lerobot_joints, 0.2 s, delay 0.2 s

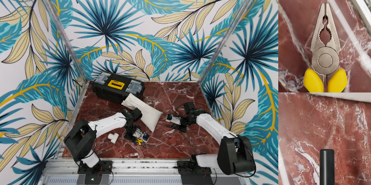R joints 6 77 46 -49 -25 -65, 231 -206 72, 9 44 -90, 96 -27 -4, 12. L joints -46 92 59 -53 27 72, 143 50 70, -29 -35 -89, -86 50 9, 43. Camera -104 48 868, 63 -1 -78, 0 -100 2
{"right_j1.pos": 6.4, "right_j2.pos": 77.2, "right_j3.pos": 46.3, "right_j4.pos": -49.4, "right_j5.pos": -24.8, "right_j6.pos": -64.9, "right_grip.pos": 13, "left_j1.pos": -45.5, "left_j2.pos": 91.7, "left_j3.pos": 59.1, "left_j4.pos": -53.4, "left_j5.pos": 26.6, "left_j6.pos": 72.4, "left_grip.pos": 47}

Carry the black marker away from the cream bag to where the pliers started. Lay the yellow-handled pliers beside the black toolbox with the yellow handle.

{"right_j1.pos": 5.9, "right_j2.pos": 76.1, "right_j3.pos": 48.6, "right_j4.pos": -50.9, "right_j5.pos": -27.4, "right_j6.pos": -66.8, "right_grip.pos": 0, "left_j1.pos": -45.1, "left_j2.pos": 89.3, "left_j3.pos": 61.1, "left_j4.pos": -52.8, "left_j5.pos": 28.3, "left_j6.pos": 73.0, "left_grip.pos": 0}
